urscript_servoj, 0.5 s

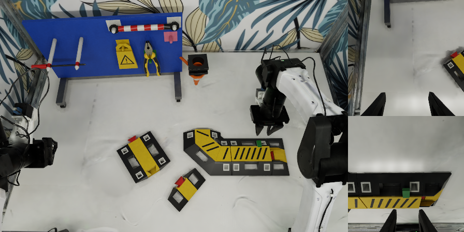R joints 5 123 102 -83 -1 6, 352 -265 82, -26 0 -97, 0 -100 0, 29. L joints 19 57 58 -57 12 16, 252 357 218, 57 -1 -82, -1 -100 0, 58. Camera -10 -2 861, 48 2 -88, 1 -100 -2
servoj([0.0934, 2.1399, 1.7746, -1.4462, -0.0122, 0.1032]) # right
rq_move(173) # right
servoj([0.3330, 0.9976, 1.0164, -0.9957, 0.2089, 0.2744]) # left
rq_move(93) # left

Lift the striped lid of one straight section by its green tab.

servoj([0.1032, 2.1340, 1.6729, -1.3097, -0.0170, 0.1099]) # right
rq_move(177) # right
rq_move(91) # left
